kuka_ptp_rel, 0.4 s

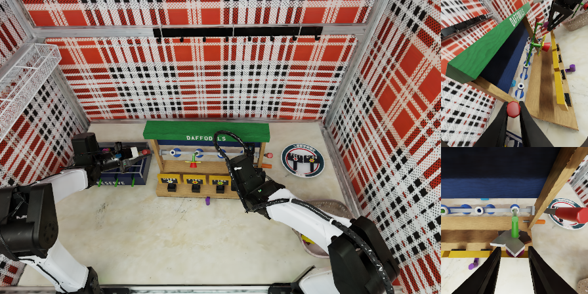R joints 36 80 49 -14 30 25, 349 -153 167, 79 -4 -62, -5 -100 1, 43. L joints 5 98 53 15 64 65, 415 190 195, 46 -86 -22, -76 -26 -60, 19. Camera -130 -72 877, 64 1 -77, 0 -100 -1

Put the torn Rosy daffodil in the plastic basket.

R: PTP_REL {A1 0.05, A2 0.03, A3 0.06, A4 0.04, A5 0.07, A6 0.06}
R: GRIP(43.6)
L: GRIP(0.0)
